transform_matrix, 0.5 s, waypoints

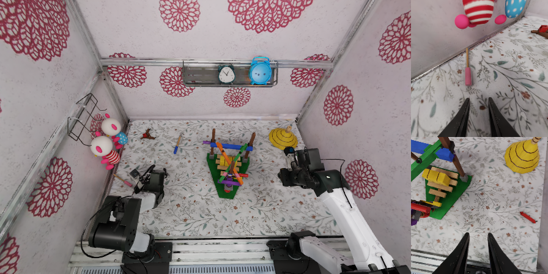R 252 -268 201, 49 8 -87, 14 -99 -2, 31. L 288 393 37, 49 67 -56, 78 -63 -7, 32. Camera -93 83 909, 62 -3 -79, -2 -100 2
right matrix: 0.859 0.144 0.492 0.252 0.117 -0.990 0.085 -0.268 0.499 -0.016 -0.866 0.201; gripper: 0.031
left matrix: 0.398 0.776 0.489 0.288 0.397 -0.626 0.671 0.393 0.827 -0.074 -0.557 0.037; gripper: 0.032

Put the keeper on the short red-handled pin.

right matrix: 0.856 0.145 0.497 0.248 0.124 -0.989 0.076 -0.270 0.503 -0.003 -0.865 0.205; gripper: 0.032
left matrix: 0.291 0.837 0.464 0.273 0.421 -0.547 0.723 0.410 0.859 -0.014 -0.512 0.042
